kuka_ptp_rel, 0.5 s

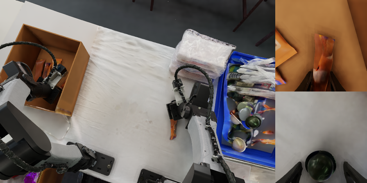R joints 1 96 47 -25 -11 -33, 315 -117 16, 25 19 -95, 58 -81 -1, 73. L joints 54 101 55 -38 14 70, 211 379 18, 25 -7 -97, -27 -96 0, 32. Camera 150 3 775, 21 7 -97, 33 -95 0

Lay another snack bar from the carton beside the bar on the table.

R: PTP_REL {A1 0.07, A2 -5.41, A3 5.40, A4 -10.66, A5 0.11, A6 -0.15}
R: GRIP(73.3)
L: PTP_REL {A1 0.02, A2 -3.37, A3 3.73, A4 -7.25, A5 -0.02, A6 0.01}
L: GRIP(26.7)
